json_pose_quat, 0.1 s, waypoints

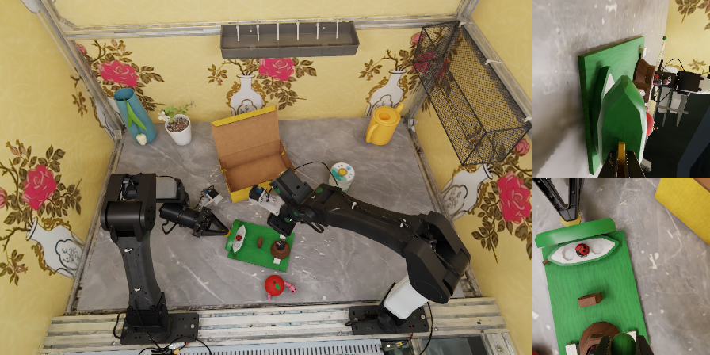R 257 -6 119, 22 45 -87, 88 -48 -3, 16. L 262 143 44, -27 -90 -34, -10 -33 94, 4. Camera -122 11 919, 55 0 -84, -3 -100 -2
{"right": {"position": [0.257, -0.006, 0.119], "rotation": [0.143, -0.833, -0.490, -0.213], "gripper": 0.016}, "left": {"position": [0.262, 0.143, 0.044], "rotation": [0.568, 0.810, -0.119, -0.085], "gripper": 0.004}}

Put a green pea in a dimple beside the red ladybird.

{"right": {"position": [0.257, 0.024, 0.123], "rotation": [0.161, -0.799, -0.532, -0.230], "gripper": 0.011}, "left": {"rotation": [0.566, 0.811, -0.120, -0.084], "gripper": 0.000}}
